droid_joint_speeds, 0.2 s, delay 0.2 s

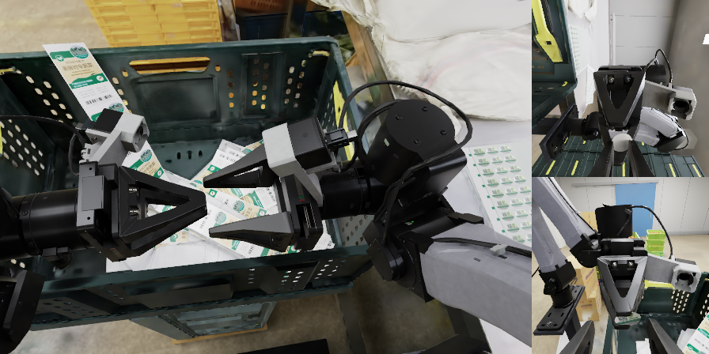R joints 13 75 21 49 -77 -4, 209 -8 239, -1 100 0, 100 1 -2, 49. L joints -13 75 20 59 76 -94, 212 17 242, 1 -100 -1, 2 -1 100, 15. Camera 73 -9 588, 41 -13 -90, -15 -99 7

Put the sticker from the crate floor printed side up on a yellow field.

[0.00, 0.00, 0.01, -0.01, 0.00, 0.00, 0.46, 0.00, 0.00, 0.01, 0.00, 0.00, 0.00, 0.87]
